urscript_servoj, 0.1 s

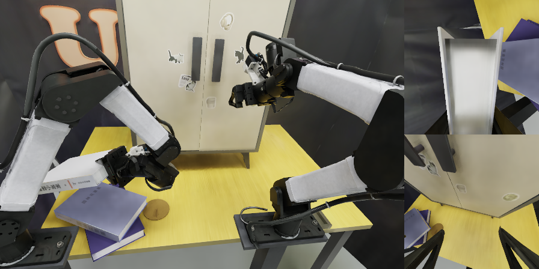R joints 5 54 52 -35 -8 -5, 302 -259 426, 78 21 -59, 26 -97 -1, 91. L joints -65 123 68 -87 -51 -56, 209 175 251, 50 77 -39, -24 -31 -92, 36. Camera -321 -18 683, 84 -15 -52, -14 -99 7
servoj([0.0888, 0.9453, 0.9057, -0.6067, -0.1321, -0.0946]) # right
rq_move(1) # right
servoj([-1.1296, 2.1474, 1.1866, -1.5151, -0.8877, -0.9796]) # left
rq_move(156) # left

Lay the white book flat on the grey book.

rq_move(0) # right
servoj([-1.2554, 2.3642, 1.2616, -1.5042, -0.9360, -1.1862]) # left
rq_move(255) # left
